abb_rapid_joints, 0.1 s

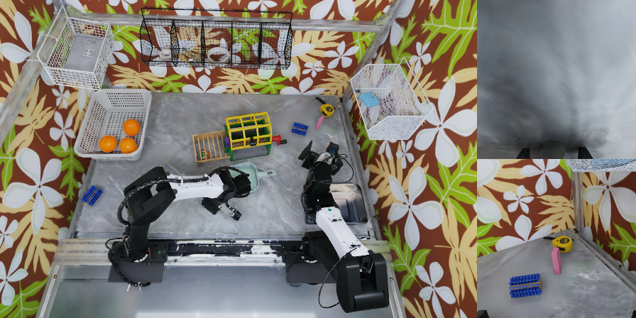R joints 6 52 17 26 28 11, 321 -345 203, 92 -37 -13, -38 -91 -13, 92. L joints -61 112 70 -57 -17 62, 189 57 15, 19 26 -95, -80 60 0, 30. Camera -161 -26 981, 49 -2 -87, 0 -100 2
T_ROB_R: MoveAbsJ [6.3,52.0,17.5,26.1,28.2,11.5], vmax, fine, tool0;
T_ROB_R: g_MoveTo 91.8;
T_ROB_L: MoveAbsJ [-61.4,111.8,70.3,-56.5,-16.8,62.1], vmax, fine, tool0;
T_ROB_L: g_MoveTo 30.1;

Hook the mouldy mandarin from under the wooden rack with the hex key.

T_ROB_L: MoveAbsJ [-61.2,112.1,70.4,-57.1,-17.5,61.6], vmax, fine, tool0;
T_ROB_L: g_MoveTo 21.6;
